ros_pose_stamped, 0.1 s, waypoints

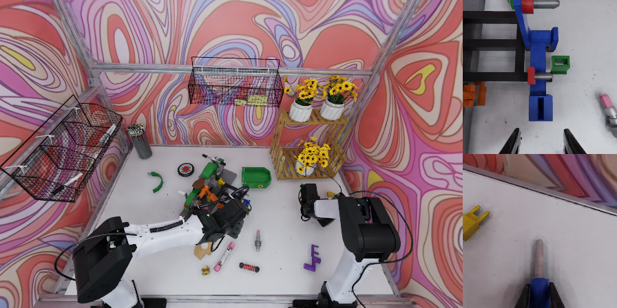R 343 -432 14, 26 -76 -59, -94 -35 4, 15. L 270 -8 89, 54 -28 -79, -47 -88 -1, 36. Camera -90 15 818, 70 -1 -72, 0 -100 2
right_pose: {position: {x: 0.3427, y: -0.4318, z: 0.0142}, orientation: {x: 0.738, y: -0.502, z: 0.360, w: 0.273}}
right_gripper: {position: 0.0151}
left_pose: {position: {x: 0.2699, y: -0.0085, z: 0.0885}, orientation: {x: 0.918, y: -0.231, z: 0.312, w: 0.075}}
left_gripper: {position: 0.0364}

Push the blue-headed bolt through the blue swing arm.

right_pose: {position: {x: 0.3526, y: -0.3968, z: 0.0442}, orientation: {x: 0.790, y: -0.429, z: 0.405, w: 0.168}}
right_gripper: {position: 0.0000}
left_pose: {position: {x: 0.2703, y: -0.0088, z: 0.0879}, orientation: {x: 0.917, y: -0.234, z: 0.313, w: 0.075}}
left_gripper: {position: 0.0381}
